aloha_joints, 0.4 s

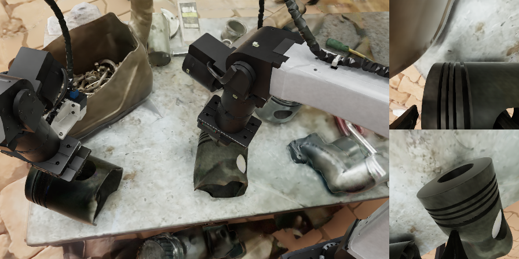R joints 35 105 87 -72 0 82, 275 -122 125, -1 -1 -100, -73 -68 1, 0. L joints -23 98 74 -60 -2 13, 306 191 106, 10 -1 -99, -58 -81 -5, 88. Camera 62 63 634, 43 -24 -87, -26 -96 14
[-0.403, 1.716, 1.288, -1.044, -0.031, 0.221, 0.94, 0.608, 1.832, 1.511, -1.262, -0.002, 1.434, 0.00]

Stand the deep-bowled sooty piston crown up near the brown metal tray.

[-0.400, 1.720, 1.281, -1.031, -0.028, 0.218, 0.22, 0.603, 1.835, 1.495, -1.235, -0.005, 1.429, 0.00]
